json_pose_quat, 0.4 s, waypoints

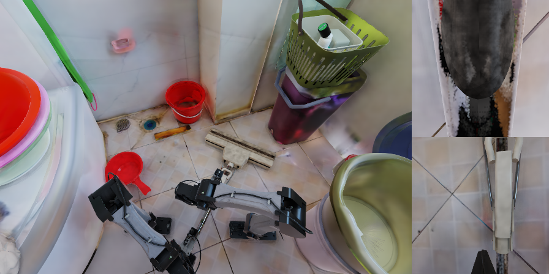R 118 -28 131, 40 -4 -91, -41 -90 -14, 0. L -121 43 28, 2 -23 -97, -40 -89 20, 19. Camera -133 -32 957, 55 3 -84, 5 -100 0
{"right": {"position": [0.118, -0.028, 0.131], "rotation": [0.024, -0.953, 0.220, -0.205], "gripper": 0.000}, "left": {"position": [-0.121, 0.043, 0.028], "rotation": [0.111, 0.973, -0.201, 0.031], "gripper": 0.019}}

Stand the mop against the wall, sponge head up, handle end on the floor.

{"right": {"position": [0.110, -0.053, 0.108], "rotation": [-0.050, -0.956, 0.205, -0.204], "gripper": 0.057}, "left": {"position": [-0.120, 0.042, 0.032], "rotation": [0.111, 0.973, -0.200, 0.031], "gripper": 0.000}}
